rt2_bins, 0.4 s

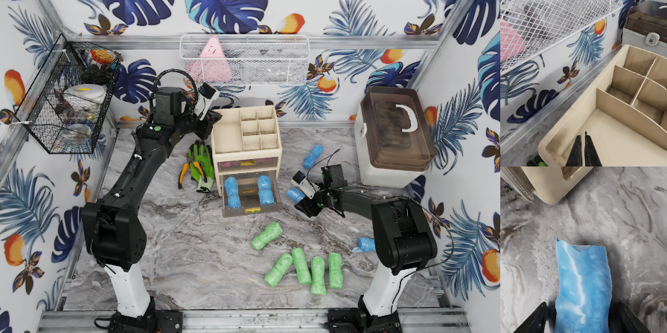R 391 -174 14, 36 43 -83, 75 -66 -1, 63. L 530 113 295, 63 -64 -44, -73 -68 -4, 5. Camera -86 26 944, 56 -1 -83, -1 -100 1

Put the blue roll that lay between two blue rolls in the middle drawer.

0 128 128 128 129 130 127 123 128 128 128 128 128 128 240
